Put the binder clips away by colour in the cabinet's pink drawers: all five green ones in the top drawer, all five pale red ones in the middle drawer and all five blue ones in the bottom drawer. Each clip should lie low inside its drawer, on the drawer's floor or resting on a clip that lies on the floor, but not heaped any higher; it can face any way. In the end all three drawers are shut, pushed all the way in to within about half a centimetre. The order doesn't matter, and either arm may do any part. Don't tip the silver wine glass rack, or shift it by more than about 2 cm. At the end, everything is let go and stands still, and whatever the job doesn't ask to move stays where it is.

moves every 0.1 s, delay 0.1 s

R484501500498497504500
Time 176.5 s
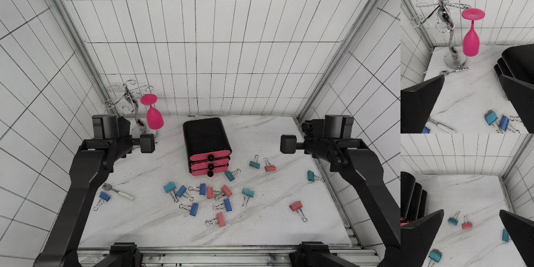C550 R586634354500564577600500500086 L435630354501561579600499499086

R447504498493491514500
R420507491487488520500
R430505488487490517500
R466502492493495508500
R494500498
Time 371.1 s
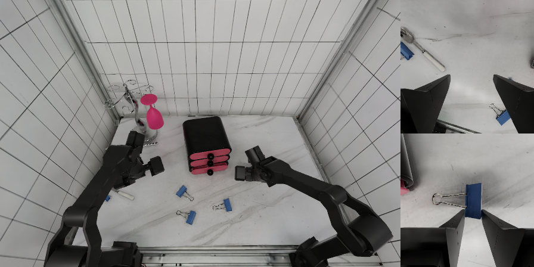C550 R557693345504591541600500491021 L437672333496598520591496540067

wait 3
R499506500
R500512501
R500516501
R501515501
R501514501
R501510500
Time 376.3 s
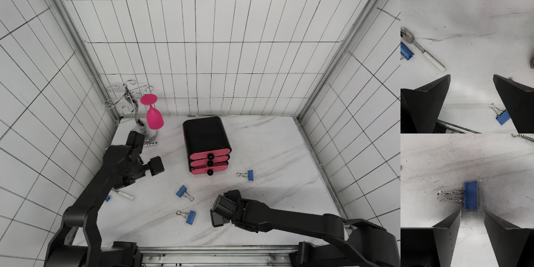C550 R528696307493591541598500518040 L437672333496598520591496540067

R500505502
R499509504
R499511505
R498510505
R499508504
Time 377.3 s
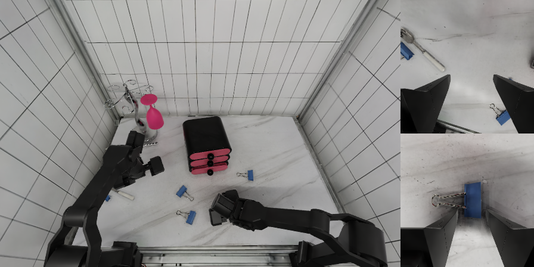C550 R527702310492591541598500518037 L437672333496598520591496540067

R501502500500500499480
R501501500499500500491
R501501500499500500491
R500501500500500500491
R501495499
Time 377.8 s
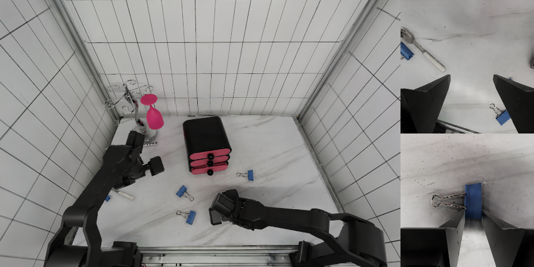C550 R527702310492591541598501518021 L437672333496598520591496540067

R502490499
R500485500
R499483501
R499487500
R499493500
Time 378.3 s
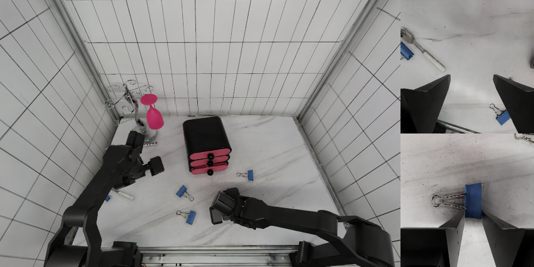C550 R527697310493591541598500518021 L437672333496598520591496540067

R500497501
R500499501
hold
hold
R499498501
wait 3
R501496504500502501490
R506486519501509504490
R515472536502517508490
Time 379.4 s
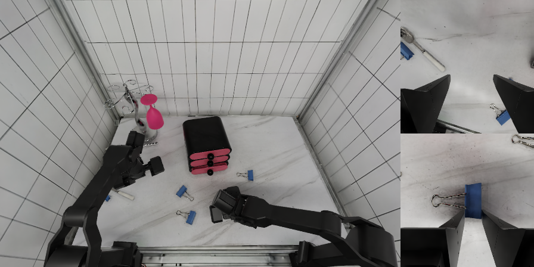C550 R528695312492591541599501516021 L437672333496598520591496540067

R526459549504524511490
R539451555506529513490
R549446554508530513490
R556446546509529512490
R556451534508526511490
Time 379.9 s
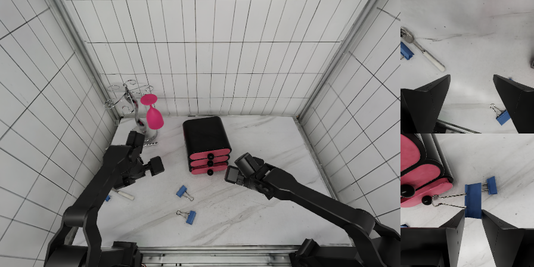C550 R545673336496585553594521474021 L437672333496598520591496540067

R547460523507521509490
R530475512504513505490
R512490504502505502490
R503498501
hold
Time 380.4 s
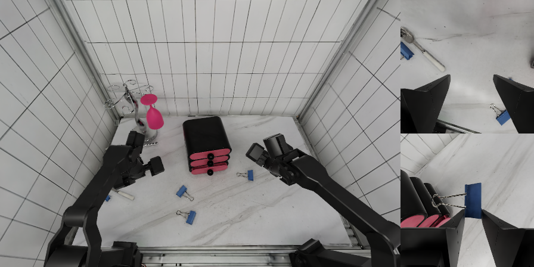C550 R560660344502580560582533453021 L437672333496598520591496540067

hold
hold
L508503503501503499500
L531509510505508495500
L559516513508515491500
L579521509509520487500
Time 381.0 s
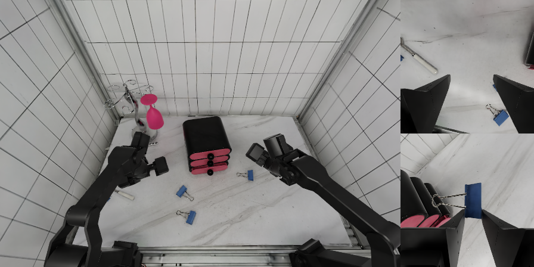C550 R560660345501580560582534453021 L445674336501597525594490533067

L584520501509521486500
L574516493507519487500
L549509491504513491500
L519505494501505496500
L504502498
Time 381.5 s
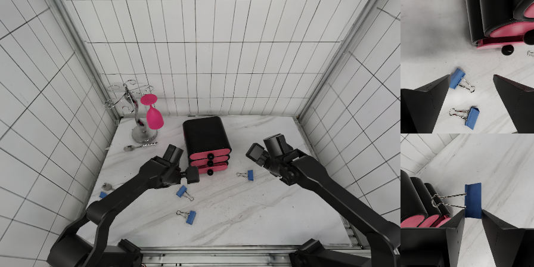C550 R560660345501580560582534453021 L477682335528591532595469503067

hold
hold
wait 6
L503500502501499500500
L511503509503496501500
L523506516506493501500
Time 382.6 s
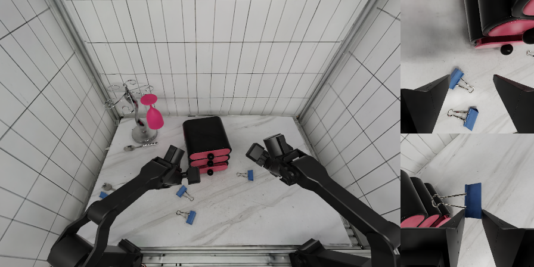C550 R560660345501580560582534453021 L479682336528590533595469504067

L535508519509489499500
L542507519511487497500
L546507515512487495500
L544505510511488494500
L537503506509490493500
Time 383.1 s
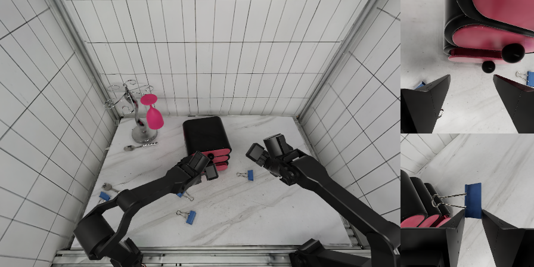C550 R560660344501580560582534453021 L497686344522582552592465516067

L523502503506494495500
L510502501502498498500
L502501500
hold
hold
